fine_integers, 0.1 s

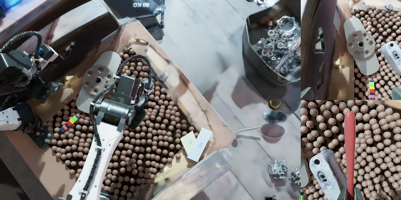R 289 -53 177, 23 5 -97, 14 -99 -2, 10. L 178 179 278, 56 0 -83, 0 -100 0, 93. Camera 214 -218 1123, 15 16 -98, 72 -69 0
28880,-5291,17664,-30746,-2110,-3682,982,17788,17908,27752,-30018,73,-9240,9319

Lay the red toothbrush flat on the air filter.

25404,-2686,17558,-30460,-5648,-3307,0,17771,17912,27739,-30016,60,-9231,9400
